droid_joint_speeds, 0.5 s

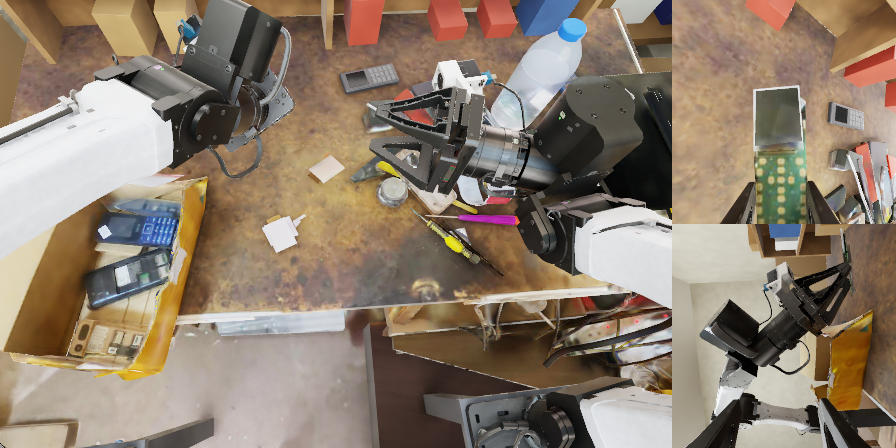R joints 8 86 34 48 -62 90, 330 -114 224, 35 94 -2, -5 -1 -100, 57. L joints -36 117 92 -26 -12 -59, 454 21 123, 62 -20 -76, 29 -84 45, 37. Camera 86 -17 590, 36 -8 -93, -11 -99 4

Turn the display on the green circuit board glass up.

[0.00, -0.01, 0.01, -0.05, 0.00, -0.02, 0.39, -0.04, 0.42, 0.45, -0.36, -0.22, 0.17, 0.65]
